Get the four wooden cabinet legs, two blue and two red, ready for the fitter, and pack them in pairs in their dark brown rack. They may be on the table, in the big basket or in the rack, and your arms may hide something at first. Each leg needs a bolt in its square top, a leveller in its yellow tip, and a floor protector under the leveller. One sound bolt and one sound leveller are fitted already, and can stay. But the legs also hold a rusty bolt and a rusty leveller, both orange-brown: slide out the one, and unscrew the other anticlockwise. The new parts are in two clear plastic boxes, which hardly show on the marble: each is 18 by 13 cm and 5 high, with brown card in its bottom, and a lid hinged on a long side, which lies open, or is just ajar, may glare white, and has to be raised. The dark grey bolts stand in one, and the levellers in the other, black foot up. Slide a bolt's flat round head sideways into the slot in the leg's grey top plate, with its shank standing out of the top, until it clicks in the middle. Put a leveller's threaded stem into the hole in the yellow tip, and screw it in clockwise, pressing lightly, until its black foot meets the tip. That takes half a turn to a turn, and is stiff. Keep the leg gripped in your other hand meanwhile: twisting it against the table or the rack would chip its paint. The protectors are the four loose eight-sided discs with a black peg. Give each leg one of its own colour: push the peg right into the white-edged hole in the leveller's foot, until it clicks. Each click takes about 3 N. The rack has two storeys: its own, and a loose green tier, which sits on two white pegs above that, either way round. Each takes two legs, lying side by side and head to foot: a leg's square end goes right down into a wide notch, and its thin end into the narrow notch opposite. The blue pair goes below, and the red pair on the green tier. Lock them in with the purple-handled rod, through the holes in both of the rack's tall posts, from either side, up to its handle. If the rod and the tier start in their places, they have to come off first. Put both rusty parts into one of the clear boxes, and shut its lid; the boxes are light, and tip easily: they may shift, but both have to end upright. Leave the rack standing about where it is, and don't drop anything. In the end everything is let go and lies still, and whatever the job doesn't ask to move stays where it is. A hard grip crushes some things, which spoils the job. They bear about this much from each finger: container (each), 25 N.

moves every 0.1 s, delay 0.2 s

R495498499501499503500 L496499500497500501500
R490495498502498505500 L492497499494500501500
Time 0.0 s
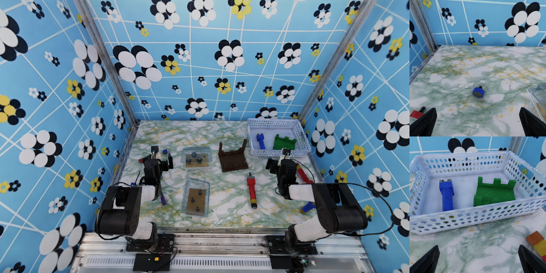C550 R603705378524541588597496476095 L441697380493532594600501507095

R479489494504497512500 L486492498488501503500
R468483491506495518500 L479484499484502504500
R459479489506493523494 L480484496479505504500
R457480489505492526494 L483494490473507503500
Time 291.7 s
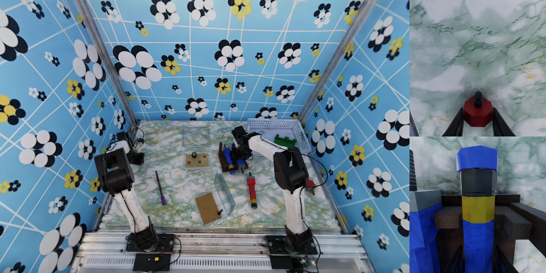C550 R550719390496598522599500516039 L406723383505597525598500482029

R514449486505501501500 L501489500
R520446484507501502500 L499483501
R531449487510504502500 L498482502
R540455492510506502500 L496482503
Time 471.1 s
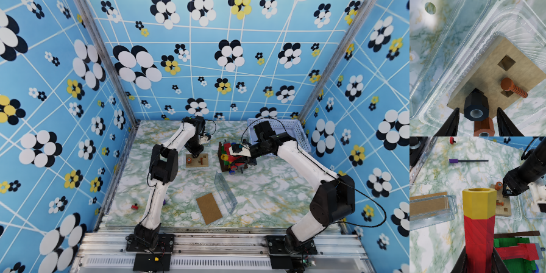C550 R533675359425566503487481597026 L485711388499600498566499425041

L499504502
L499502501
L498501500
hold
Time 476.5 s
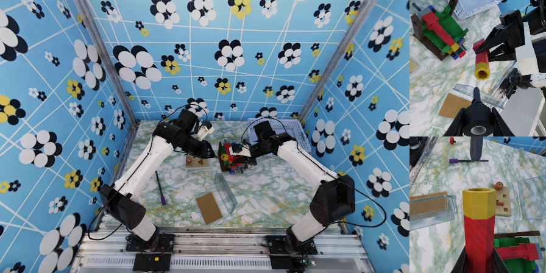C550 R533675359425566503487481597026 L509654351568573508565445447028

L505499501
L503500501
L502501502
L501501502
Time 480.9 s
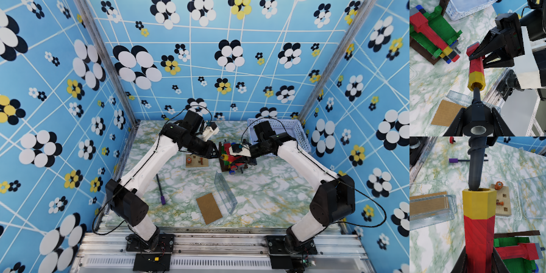C550 R533675359425566503488481597026 L515657352571570504561442446028

hold
hold
hold
L500502500
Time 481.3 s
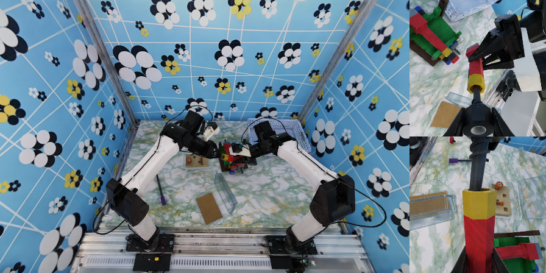C550 R533675359425566503488481597026 L515657352571570505561442446028

L501503501
L505505502
L507507502500500500490
L506507502
L505507502
L506506502
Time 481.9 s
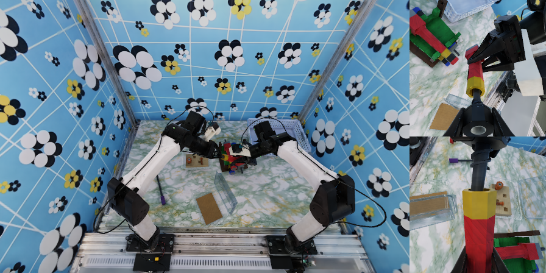C550 R533675359425566503487481597026 L517658353572570505560442446028

L507507502
L506506502
L505505502
L505505502
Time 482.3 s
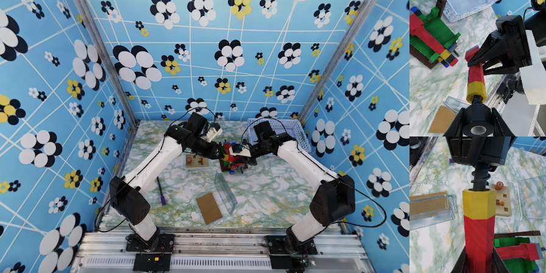C550 R533675359425566503487481597026 L518660353572570505560441446028

L505505502
L504505502
L504505501
L504505501
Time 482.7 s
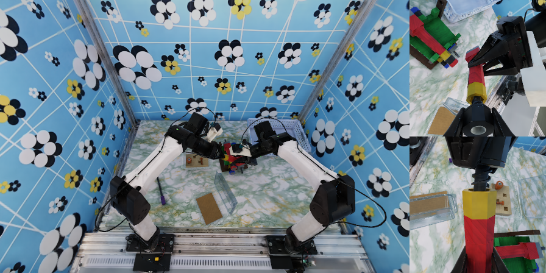C550 R534675359425566503488481597026 L519660354572570505561441446028

L504505501
L504505501
R498499500 L503505501
R498498500 L503504500
R497498499 L502503500
R497497499 L502502499
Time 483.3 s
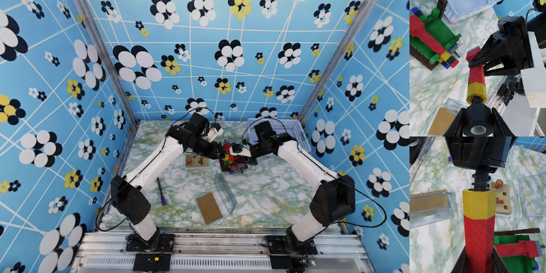C550 R534675359426567504488481597026 L519660354571570505561442446028

R496497499 L502502499
R496497499 L501502499
R497497499 L501501499
R497497499 L501501499
R497497499 L500500500
R497497499 L500500500500500500517
R497497499 L500500500500500500517
R497497499 L500500500500500500516
R504503501 L497498501
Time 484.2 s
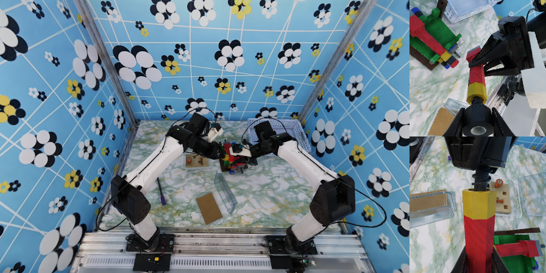C550 R532674359423564503487480597026 L520661354571570504561442446043

R509506503499503495490 L494494502
R510507503499503495490 L495494502
R509507503499503495490 L492491499
R507506502500502495490 L488488498
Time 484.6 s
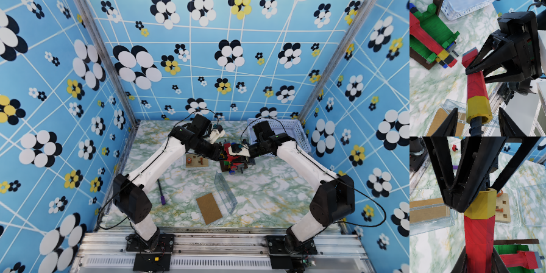C550 R531673358422563501486480597026 L521662353571570503560442446044

R506505503500502496490 L479481494
R504503503 L471473490
R503501502 L466465486504501498500
L465461484507502498500
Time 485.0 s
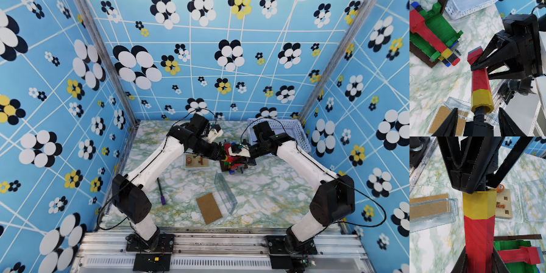C550 R532675358425566502487481597026 L517661354570571504563441448044

L475467484512502497500
L484476486516502497500
L495488491516503497500
L501497498515502498500
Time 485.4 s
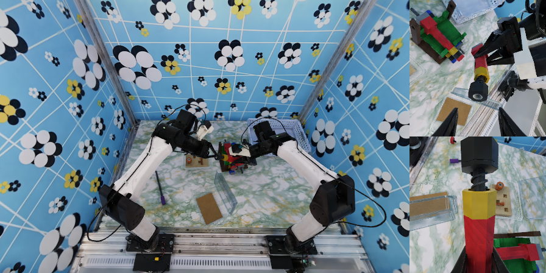C550 R533675358425566503487481597026 L508652350572569510561444444044

L506500506514502498500
L508500507514502498500
L506495505512501499500
L505492504512501498500
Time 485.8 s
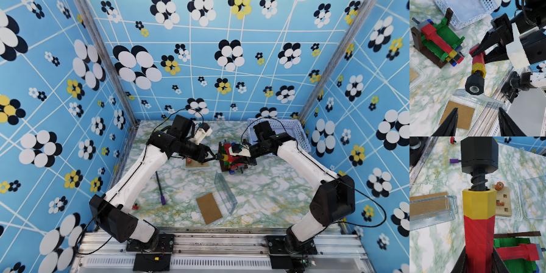C550 R533675358425566503487481597026 L509655350573566515559448439044

L505492504511501498500
L503494503494488494500
L502493502476475491500
L500492501462464487500
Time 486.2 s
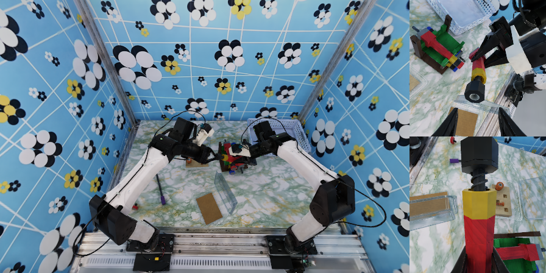C550 R533675358425566503487481597026 L510655350575564518559449437044

L500492501454458485500
L499492501451455484500
L499492500449454484500
L499493500447453484500
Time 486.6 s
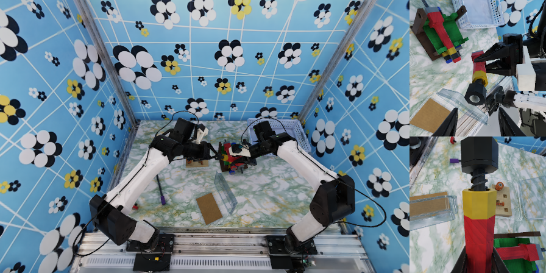C550 R533675358425566503487481597026 L511655351575563519566426487044

L499493500447453484500
L499493500446453483500
L499493500446453483500
L499493500462465488500
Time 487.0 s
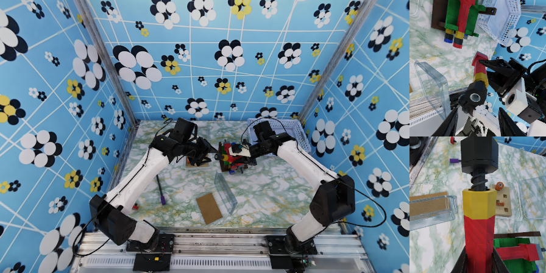C550 R533675358425566503487481597026 L511655351575563520546429553044

L499493499477478492500
L498494499489488496500
L498494499496494498500
L498494499499496499500
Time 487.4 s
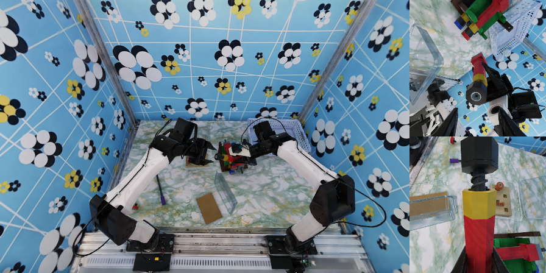C550 R533675358425566503487481597026 L511655351575563521521448583044

L498494499
L498494499
L499496499
hold
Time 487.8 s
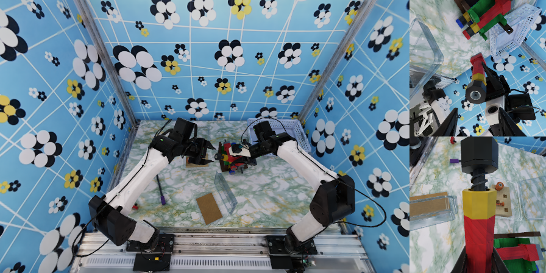C550 R533675358425566503487481597026 L510654351575562522518449584044

hold
hold
hold
L502501501503502501500
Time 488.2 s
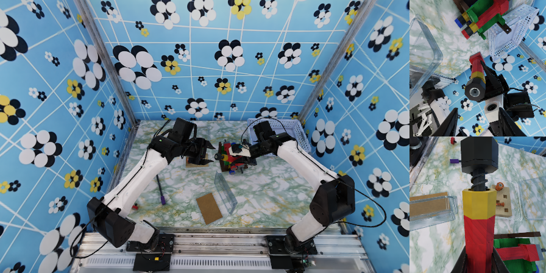C550 R533675358425566503487481597026 L510653351575562523517448584044

L503502501505504501500
L506505502510509503500
L509508503514512505500
L511512504515513505500
L512515505513512505500
L509516506509509505500
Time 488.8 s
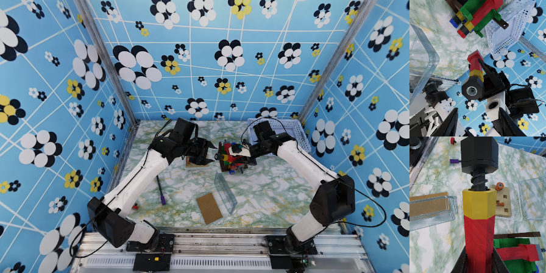C550 R533675358425566503487481597026 L513653351576561523527438574044

L508515507506506504500
L508515506503503503500
L508515506502502502500
L508516506
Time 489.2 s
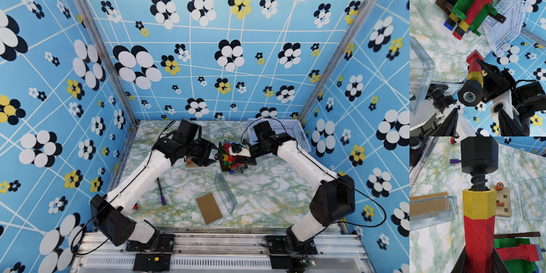C550 R533675358425566503487481597026 L515654351576561523532434569044

L507516507
L507515506
L506513505
L505512505
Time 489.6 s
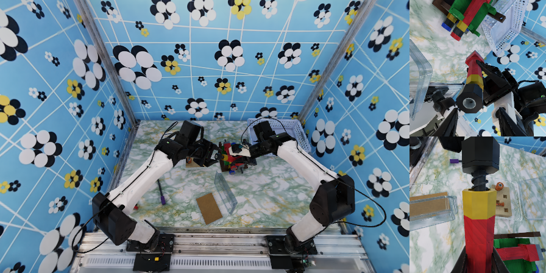C550 R533675359425566503487481597026 L516656352576561523532434567044

L503512505
L502511504
L502511504
L501510503
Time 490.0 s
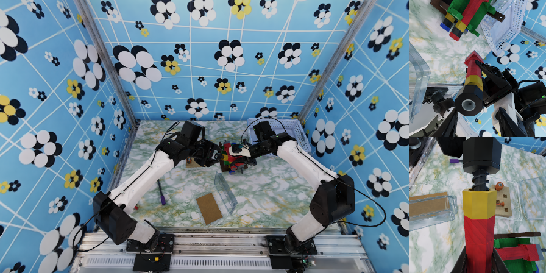C550 R533675359425566503487481597026 L517656352576561524532433567044

L500507502499501501460
L500502500500501501460
L500500500500500500472
L500499500500500500472
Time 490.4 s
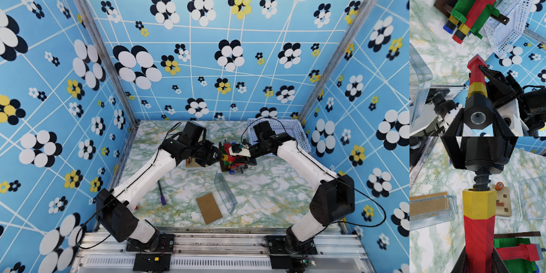C550 R533675359425566503487481597026 L518659353575562523534435568029

L500500500500500500472
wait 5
L501501500
L503502501
L505504502
L507506502
L509507502
L508508501
R498499499 L507508501
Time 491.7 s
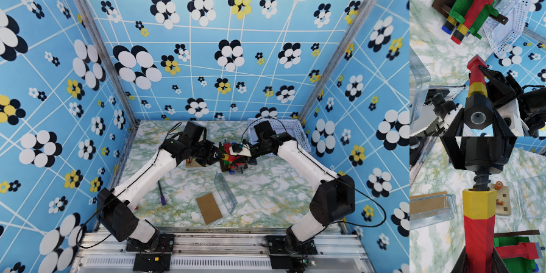C550 R534675359425566504488481597026 L518659354575562523534434567029

R497499498 L506507500
R497498498 L506506500
R496498498 L506506500
R496498498 L506506500
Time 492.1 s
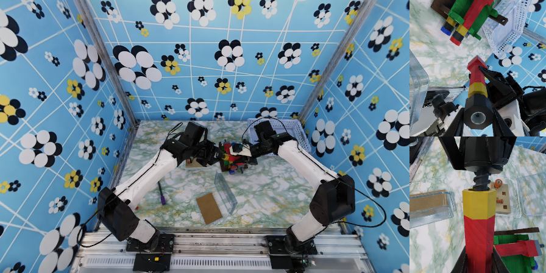C550 R534675359426567504488481597026 L519660354575562524534434567029

R497498498 L506506500
R496498498 L506505500
R496498498 L505505500
R496498498 L505505500
R496498498 L505505500515514505490
